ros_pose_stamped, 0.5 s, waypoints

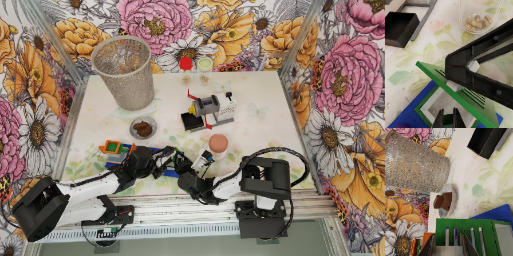R 203 15 105, 90 36 -23, -7 -40 -92, 28. L 201 63 73, 47 -66 -59, -86 -49 -13, 12. Camera -155 -19 937, 51 -2 -86, -4 -100 0
right_pose: {position: {x: 0.2032, y: 0.0154, z: 0.1045}, orientation: {x: -0.715, y: 0.321, z: -0.432, w: 0.446}}
right_gripper: {position: 0.0284}
left_pose: {position: {x: 0.2009, y: 0.0629, z: 0.0726}, orientation: {x: 0.755, y: -0.474, z: 0.419, w: 0.174}}
left_gripper: {position: 0.0122}

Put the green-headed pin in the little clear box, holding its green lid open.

right_gripper: {position: 0.0247}
left_pose: {position: {x: 0.2077, y: 0.0588, z: 0.0777}, orientation: {x: 0.748, y: -0.468, z: 0.438, w: 0.174}}
left_gripper: {position: 0.0086}
